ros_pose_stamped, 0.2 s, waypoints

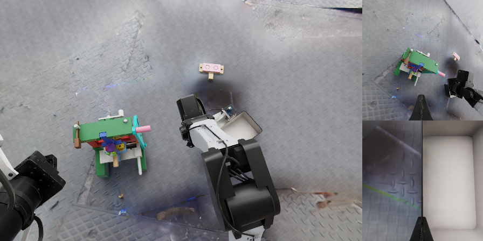R 386 -241 75, 16 -45 -88, -94 -33 0, 2. L 323 138 428, 66 -16 -73, 22 -89 39, 0. Camera 165 -64 875, 34 -10 -93, -29 -96 0
right_pose: {position: {x: 0.3863, y: -0.2415, z: 0.0745}, orientation: {x: 0.791, y: -0.560, z: 0.201, w: 0.142}}
right_gripper: {position: 0.0018}
left_pose: {position: {x: 0.3231, y: 0.1376, z: 0.4276}, orientation: {x: 0.914, y: 0.174, z: 0.334, w: 0.149}}
left_gripper: {position: 0.0000}

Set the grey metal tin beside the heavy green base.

right_pose: {position: {x: 0.3890, y: -0.2404, z: 0.0766}, orientation: {x: 0.791, y: -0.560, z: 0.205, w: 0.140}}
right_gripper: {position: 0.0000}
left_pose: {position: {x: 0.3231, y: 0.1376, z: 0.4277}, orientation: {x: 0.914, y: 0.174, z: 0.334, w: 0.149}}
